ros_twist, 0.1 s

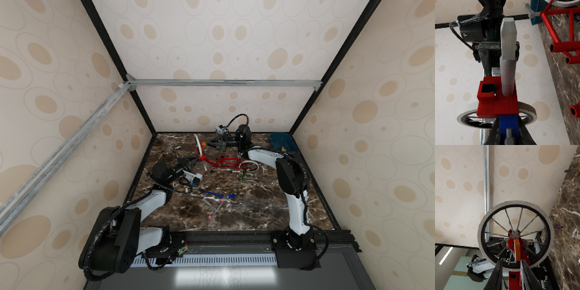R 403 95 265, -11 99 3, 14 4 -99, 22. L 331 158 237, 65 -76 3, 10 5 -99, 13. Camera -55 63 793, 65 -1 -76, -1 -100 1

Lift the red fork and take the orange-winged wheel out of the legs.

right_twist: {linear: {x: 0.000, y: 0.021, z: -0.004}, angular: {x: 0.00, y: 0.00, z: 0.00}}
right_gripper: {position: 0.021}
left_twist: {linear: {x: 0.000, y: 0.000, z: 0.000}, angular: {x: 0.00, y: 0.00, z: 0.00}}
left_gripper: {position: 0.000}
